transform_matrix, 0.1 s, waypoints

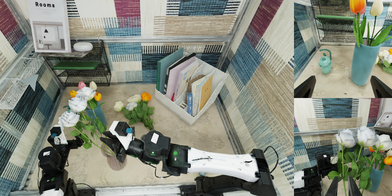R 125 96 397, 37 93 3, 93 -36 -4, 19. L 265 324 197, 100 1 -10, 1 -100 1, 92. Camera -109 -34 886, 63 -3 -78, -4 -100 0
right matrix: 0.031 0.930 0.366 0.125 -0.041 -0.365 0.930 0.096 0.999 -0.044 0.027 0.397; gripper: 0.019
left matrix: 0.096 0.012 0.995 0.265 0.006 -1.000 0.012 0.324 0.995 0.005 -0.096 0.197; gripper: 0.092

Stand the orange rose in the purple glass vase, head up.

right matrix: 0.133 0.902 0.410 0.130 0.054 -0.420 0.906 0.073 0.990 -0.098 -0.105 0.389
left matrix: 0.098 0.010 0.995 0.265 0.001 -1.000 0.010 0.324 0.995 0.000 -0.098 0.197
